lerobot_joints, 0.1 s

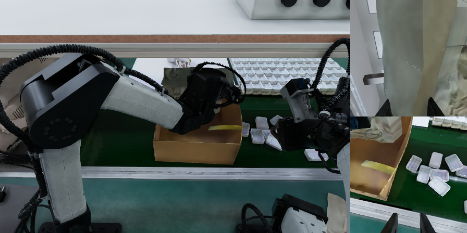R joints -25 33 40 -56 -26 -26, 197 -250 182, 72 15 -68, 20 -98 0, 26. L joints -53 104 59 30 -52 79, 390 -57 197, 99 -1 -16, -16 2 -99, 38. Camera -158 1 559, 73 2 -68, 1 -100 -1
{"right_j1.pos": -24.6, "right_j2.pos": 32.8, "right_j3.pos": 40.2, "right_j4.pos": -56.1, "right_j5.pos": -25.9, "right_j6.pos": -26.3, "right_grip.pos": 28, "left_j1.pos": -52.8, "left_j2.pos": 104.2, "left_j3.pos": 59.1, "left_j4.pos": 30.5, "left_j5.pos": -51.7, "left_j6.pos": 79.3, "left_grip.pos": 40}

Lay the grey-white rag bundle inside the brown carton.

{"right_j1.pos": -24.6, "right_j2.pos": 32.8, "right_j3.pos": 40.2, "right_j4.pos": -56.1, "right_j5.pos": -25.9, "right_j6.pos": -26.3, "right_grip.pos": 28, "left_j1.pos": -54.2, "left_j2.pos": 102.6, "left_j3.pos": 62.2, "left_j4.pos": 1.8, "left_j5.pos": -48.8, "left_j6.pos": 64.0, "left_grip.pos": 0}
